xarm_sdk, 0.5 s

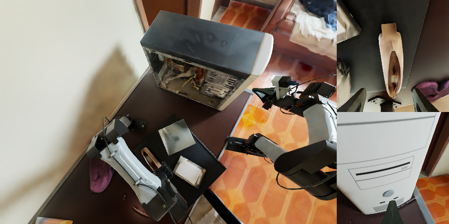R 246 -294 181, 51 81 -30, 84 -54 -1, 0. L -215 90 99, 4 27 -96, -79 60 14, 66. Camera -79 -2 713, 27 16 -95, 20 -97 -11
right.set_servo_cartesian([245.9, -294.0, 181.3, -178.6, -72.5, 56.3])
right.set_gripper_position(0)
left.set_servo_cartesian([-214.6, 90.2, 98.9, 171.9, 13.9, -129.1])
left.set_gripper_position(612)

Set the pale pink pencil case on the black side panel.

finish()
